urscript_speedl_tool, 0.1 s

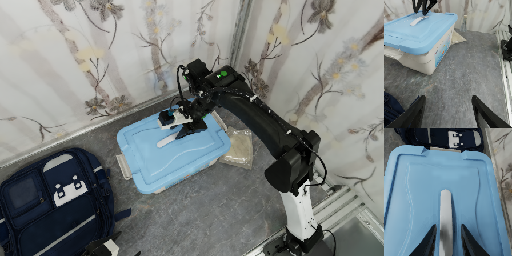R -48 572 317, -61 76 -23, -47 -12 87, 37. L -166 609 3, 59 41 70, 77 -1 -64, 70. Camera 787, 0 87 50, 100 0 0

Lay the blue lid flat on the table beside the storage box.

speedl(in_tool([-0.004, -0.003, 0.023, -0.03, -0.03, -0.02]), a=5) # right
rq_move(154) # right
speedl(in_tool([-0.004, 0.002, 0.000, 0.00, 0.00, 0.00]), a=5) # left
rq_move(69) # left
